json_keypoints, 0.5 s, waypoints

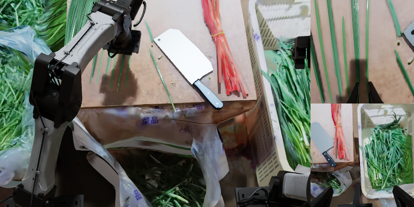R 273 -358 697, 46 -2 -89, -3 -100 1, 95. L 460 83 440, 20 -5 -98, -19 -98 1, 16. Camera -140 20 1419, 39 -2 -92, -5 -100 0
{"right": {"points": [217.3, -355.9, 802.8, 274.4, -300.8, 696.1, 271.5, -415.3, 696.9]}, "left": {"points": [435.4, 88.5, 557.1, 456.4, 65.2, 439.9, 463.0, 100.3, 439.6]}}

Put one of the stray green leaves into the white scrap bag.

{"left": {"points": [441.1, 79.6, 545.3, 462.7, 55.9, 428.3, 468.9, 91.1, 427.8]}}
